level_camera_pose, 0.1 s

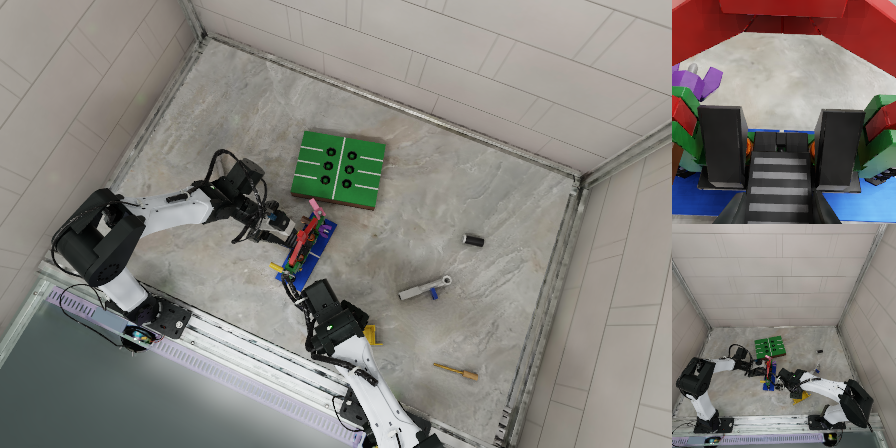R 29 941 13, 13 99 9, -52 14 -84, 29. L -109 948 218, 76 52 -38, -44 -1 -90, 36. Camera 1012, 0 97 26, 100 0 0
R507735253513599509448514416029 L473737304576552462456499410036

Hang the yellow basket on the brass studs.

R506731256513598512467516407029 L473737305576552462456499410000
